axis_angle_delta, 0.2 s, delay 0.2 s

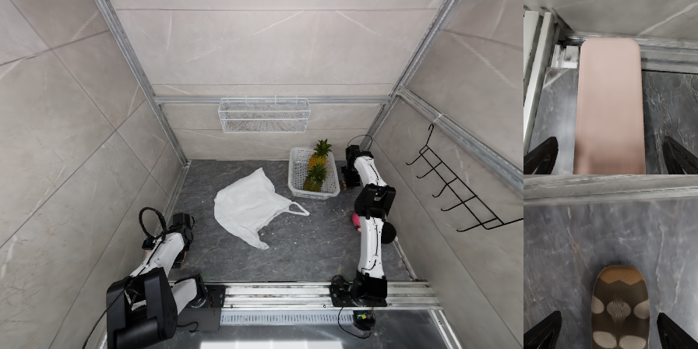R 535 -445 50, 14 -30 -94, -99 -1 -14, 86. L 150 450 46, -5 58 -81, 100 9 0, 93. Camera -50 64 802, 65 0 -76, 0 -100 0

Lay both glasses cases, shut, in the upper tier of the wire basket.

right position: -0.6 0.0 -2.5; rotation: 0.10 0.98 0.17 2.8; gripper: 8.5
left position: 0.0 0.8 -2.6; rotation: -0.76 0.41 -0.50 1.4
